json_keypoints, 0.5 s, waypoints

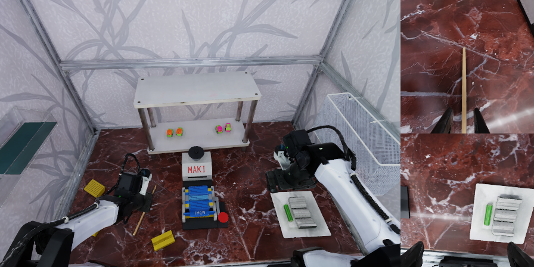R 233 -282 190, 22 2 -98, 8 -100 0, 89. L 290 218 48, 54 -17 -83, -29 -96 0, 23. Camera -116 22 828, 70 -4 -72, -6 -100 0
{"right": {"points": [206.9, -283.5, 307.5, 229.3, -227.0, 190.5, 237.5, -336.1, 190.5]}, "left": {"points": [226.0, 237.8, 147.7, 284.0, 197.3, 48.4, 296.6, 238.8, 48.2]}}

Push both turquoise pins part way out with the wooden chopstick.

{"left": {"points": [248.2, 232.4, 131.0, 308.2, 192.0, 33.0, 320.5, 232.7, 32.9]}}
